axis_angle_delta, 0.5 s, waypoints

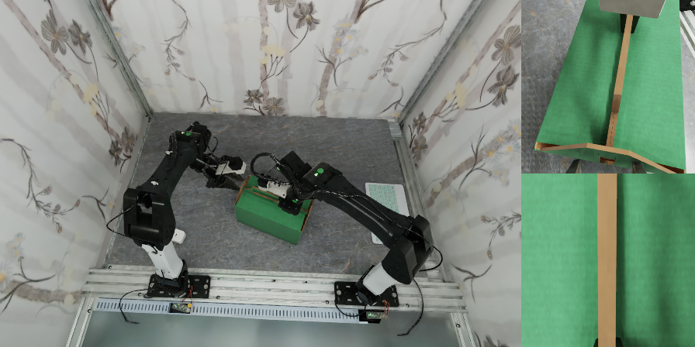R 240 -26 164, 11 31 -95, 93 -35 0, 6. L 295 124 187, -16 -77 -62, -98 21 -1, 32. Camera -122 33 974, 50 2 -86, 4 -100 0

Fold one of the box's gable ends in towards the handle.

right position: 0.0 0.0 0.0; rotation: -0.71 0.68 0.18 0.7; gripper: 0.0
left position: -0.5 -1.7 -0.5; rotation: -0.13 0.83 0.54 0.9; gripper: 3.2
